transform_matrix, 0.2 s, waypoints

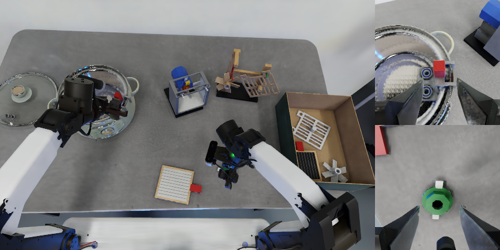R 232 -190 57, 0 -1 -100, 94 -33 0, 49. L 404 189 188, 67 -22 -71, -30 -95 2, 43. Camera 15 -4 852, 42 -6 -90, -1 -100 6
right matrix: 0.328 0.945 -0.002 0.232 0.945 -0.328 -0.006 -0.190 -0.006 0.000 -1.000 0.057; gripper: 0.049
left matrix: 0.678 -0.304 0.669 0.404 -0.205 -0.952 -0.225 0.189 0.705 0.015 -0.709 0.188; gripper: 0.043

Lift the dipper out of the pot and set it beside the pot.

right gripper: 0.050
left matrix: 0.678 -0.307 0.668 0.408 -0.194 -0.951 -0.239 0.188 0.709 0.032 -0.705 0.188; gripper: 0.044
